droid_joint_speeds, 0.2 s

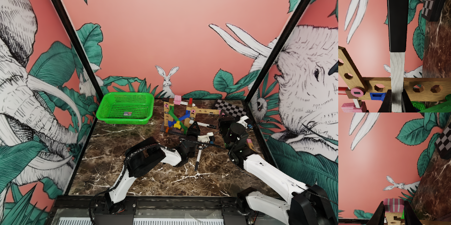R joints 23 63 33 26 23 80, 372 -223 282, 100 -2 -6, -7 -20 -98, 26. L joints -58 124 65 61 -44 93, 380 -97 178, 97 -26 1, 1 0 -100, 13. Camera -122 54 879, 64 0 -77, 1 -100 1

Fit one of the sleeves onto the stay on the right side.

[0.00, 0.00, 0.00, 0.00, 0.00, 0.00, 1.00, 0.00, 0.00, -0.01, 0.01, 0.00, 0.00, 1.00]
